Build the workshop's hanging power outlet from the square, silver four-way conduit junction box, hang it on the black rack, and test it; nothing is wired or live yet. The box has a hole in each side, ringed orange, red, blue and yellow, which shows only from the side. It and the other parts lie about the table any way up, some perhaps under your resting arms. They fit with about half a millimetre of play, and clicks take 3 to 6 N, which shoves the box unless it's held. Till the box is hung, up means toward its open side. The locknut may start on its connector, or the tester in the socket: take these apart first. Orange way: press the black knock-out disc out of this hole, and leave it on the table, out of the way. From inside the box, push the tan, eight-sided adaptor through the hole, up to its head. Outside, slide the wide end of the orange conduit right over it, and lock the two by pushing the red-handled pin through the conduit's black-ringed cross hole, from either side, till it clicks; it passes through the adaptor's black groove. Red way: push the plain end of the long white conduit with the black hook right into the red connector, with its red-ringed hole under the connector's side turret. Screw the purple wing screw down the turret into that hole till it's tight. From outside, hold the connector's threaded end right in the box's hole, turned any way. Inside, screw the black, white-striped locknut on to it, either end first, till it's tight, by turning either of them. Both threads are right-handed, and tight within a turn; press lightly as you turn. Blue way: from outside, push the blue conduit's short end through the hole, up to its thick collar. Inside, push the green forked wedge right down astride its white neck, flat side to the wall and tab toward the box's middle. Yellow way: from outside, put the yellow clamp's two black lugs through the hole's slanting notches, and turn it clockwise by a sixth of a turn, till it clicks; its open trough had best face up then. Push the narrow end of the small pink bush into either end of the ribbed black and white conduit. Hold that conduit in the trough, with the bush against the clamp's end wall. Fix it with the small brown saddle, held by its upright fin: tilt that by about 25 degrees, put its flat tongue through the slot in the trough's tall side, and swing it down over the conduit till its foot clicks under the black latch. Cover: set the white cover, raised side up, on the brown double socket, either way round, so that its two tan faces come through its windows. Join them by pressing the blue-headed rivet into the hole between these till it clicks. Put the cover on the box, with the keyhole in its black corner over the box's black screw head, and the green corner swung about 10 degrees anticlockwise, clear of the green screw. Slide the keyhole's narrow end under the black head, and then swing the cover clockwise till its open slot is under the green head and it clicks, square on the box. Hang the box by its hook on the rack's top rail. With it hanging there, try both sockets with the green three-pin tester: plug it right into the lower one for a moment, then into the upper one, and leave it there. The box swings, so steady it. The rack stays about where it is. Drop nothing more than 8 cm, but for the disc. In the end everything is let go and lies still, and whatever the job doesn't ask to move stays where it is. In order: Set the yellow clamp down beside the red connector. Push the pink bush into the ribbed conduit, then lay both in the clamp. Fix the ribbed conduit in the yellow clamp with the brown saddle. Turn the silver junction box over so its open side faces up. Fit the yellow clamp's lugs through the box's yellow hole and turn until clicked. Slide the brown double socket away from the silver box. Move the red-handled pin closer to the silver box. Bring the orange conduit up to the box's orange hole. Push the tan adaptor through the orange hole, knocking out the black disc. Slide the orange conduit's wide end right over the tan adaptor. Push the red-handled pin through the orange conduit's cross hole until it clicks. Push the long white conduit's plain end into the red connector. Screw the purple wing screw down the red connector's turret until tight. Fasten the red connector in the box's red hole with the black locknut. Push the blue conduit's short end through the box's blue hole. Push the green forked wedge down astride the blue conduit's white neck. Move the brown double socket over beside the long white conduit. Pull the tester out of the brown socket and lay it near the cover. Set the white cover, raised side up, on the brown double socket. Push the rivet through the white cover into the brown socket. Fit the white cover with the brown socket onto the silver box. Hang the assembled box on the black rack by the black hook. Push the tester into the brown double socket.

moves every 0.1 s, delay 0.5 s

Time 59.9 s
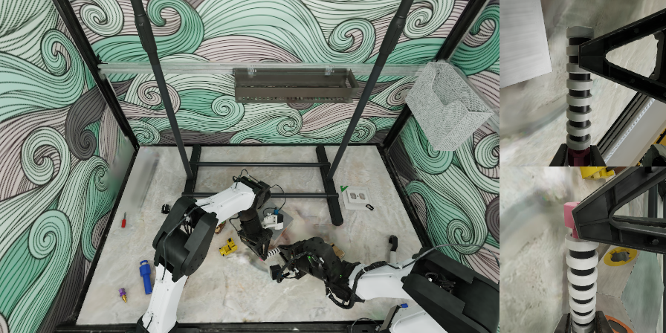C551 R528703324441559555488427567017 L514697316531580449561442445015

R472481482501485511490 L527501530515501484490
R471477486502486512490 L528501527514501484490
R471474488503487513490 L528501525513501484490
R470471490504487514490 L528501523512502484490
R475475492504489511490 L523501519510501487490
R480479493503491510490 L519501516508501489490
R483481494503492508490 L516500514507501490490
R483481494503492508490 L516500514507501490490
R486484495503493507490 L513500511506501491490
R488485496503494506490 L511500510505501492490
R490487497502495505490 L509500508504501493490
R493489497502496504490 L507500506503501494490
R495491498502497503490 L505500504502501495490
R496491498502498503490 L504499503501501496490
R496491498502497503490 L504499503501501496490
R496491498502497503490 L504499503502501496490
R496491498502497503490 L504499503501501496490
R496491498502497503490 L504499503501501496490
R496491498502497503490 L504499503502501496490
R496491498502497503490 L504499503502501496490
R496491498502497503490 L504499503501501496490
R496491498502497503490 L504500504501501496490
R500497498501499501490 L503499503501501497490
R502501499500500499490 L502500503501501497490
R505504499499501498490 L502500503
R506506499499501497490 L502500502501500498490
R506505499499501497490 L501500502
R506506499499501497490 L499500501500500500490
R506505499499501497490
R506505499499501497490
R506505499499501497490
R506505499499501497490
R503503498499500498490
R501501498500500499490
R498499498500499500490
R497498498501499501490
R497498498
R497498498
R497498498
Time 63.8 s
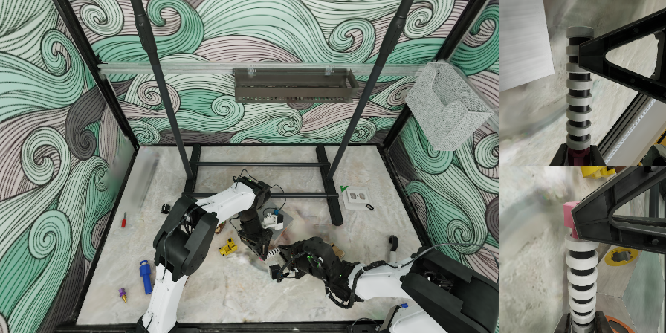C551 R529703324441560554488427567017 L514698316530581449561442445015

R497498498
R498498498
R498498498
R498498498
R498498499
R499499499
L501500502
L501500502
R501499500 L500500501
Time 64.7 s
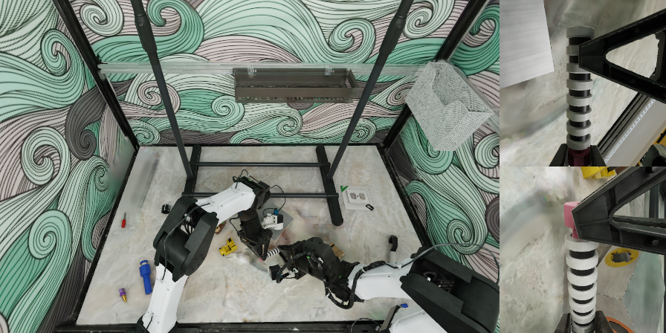C551 R528703324441560554487427567017 L514698316530580449561442445015

R502500501 L500500501
R502500501 L499499500
R503500502 L498499500
R502500502 L498499500
R502500501
R502500501 L498499498
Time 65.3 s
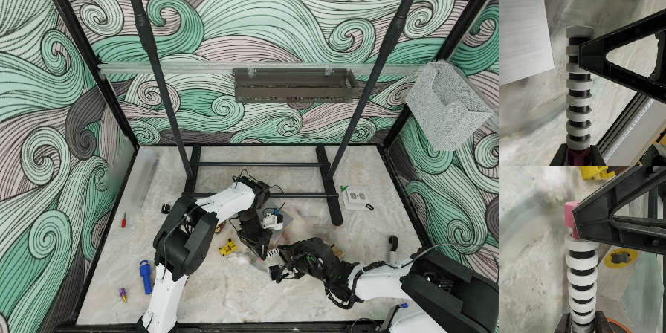C551 R528703324441559555488426567017 L514697316530580449561442445015

R502500501 L498499498
L498499498
L497499498
L497499497
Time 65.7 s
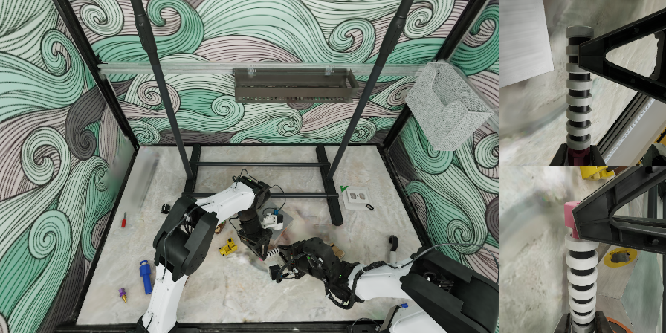C551 R528703324441559555488426566017 L514697316530580449560442445015

L497499498
L497499498
L497499499
L498499499
L498500499
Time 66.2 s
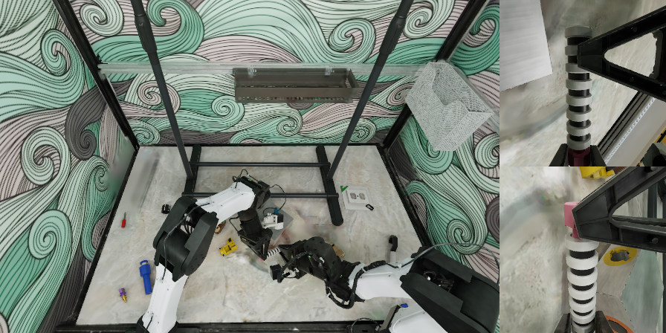C551 R529703324440559554488426567017 L514698316531580449560442445015

R502501501
R502501501 L498500500
R502501501
hold
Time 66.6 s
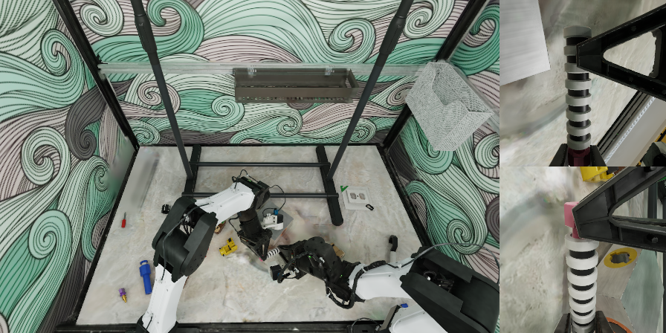C551 R528703324440559554487426567017 L514697316531580449560442445015

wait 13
L499501500500499500514
L499501500500500500509
L499501500500500500507
R503506498498501498490 L499498497
R503505498498501498490 L499498497
R503505498498501498490 L499498497
R503505498498501498490 L499498497
R503505498498501498490 L499498497
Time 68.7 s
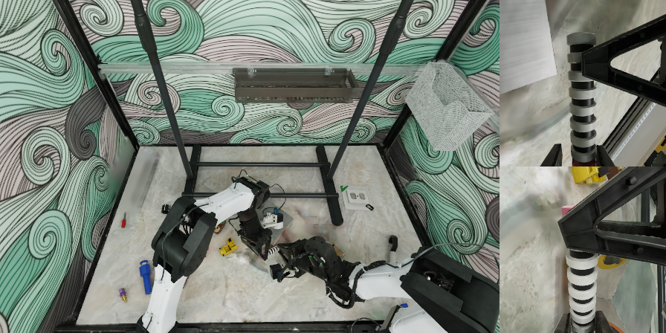C551 R528702325439557555489425565017 L514698317532581451559443444025

R503505498498501498490 L499498497
R502505498498500498490 L499498497
R502505498498500497490 L499498497
R502504498 L496497496
R501502499 L494496495
R499498501 L495496495
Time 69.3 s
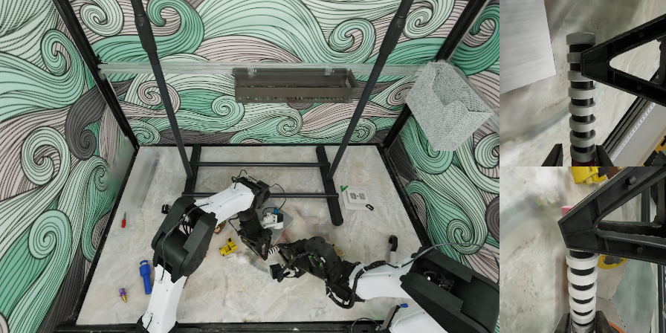C551 R528702325439557555489425565017 L514698317532581451559443444024

R497496502 L497495498
R497496502 L499496501
R497496502 L500497501
R498497502 L499497501
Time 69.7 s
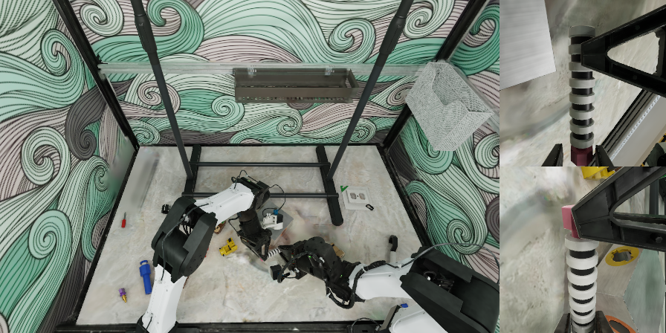C551 R529704324440560553488427568017 L514698316531581450560442444024

R499498502 L500497501
R499498501 L500498501
R499498501 L500498501
hold
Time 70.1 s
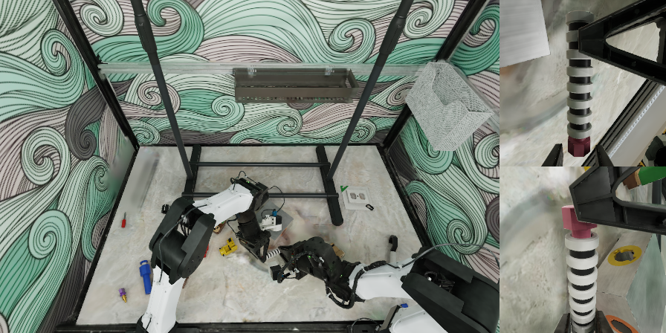C551 R529704323441560553487428568017 L513697314531581449560442445024

hold
hold
hold
L501499500500500500476
